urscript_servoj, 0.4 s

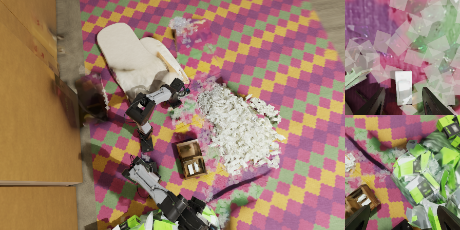R joints -52 76 98 -84 -7 -11, 184 -335 313, 38 -29 -88, -62 -78 -1, 92. L joints 40 90 47 -36 5 22, 231 311 32, 22 7 -97, 31 -95 0, 54. Camera 107 -188 1292, 6 32 -95, 98 -20 0
servoj([-0.9037, 1.3248, 1.7110, -1.4728, -0.1152, -0.1998]) # right
rq_move(0) # right
servoj([0.7067, 1.5629, 0.8280, -0.6242, 0.0906, 0.3899]) # left
rq_move(107) # left

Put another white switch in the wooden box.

servoj([0.6997, 1.6040, 0.8089, -0.5886, 0.0769, 0.3622]) # left
rq_move(111) # left
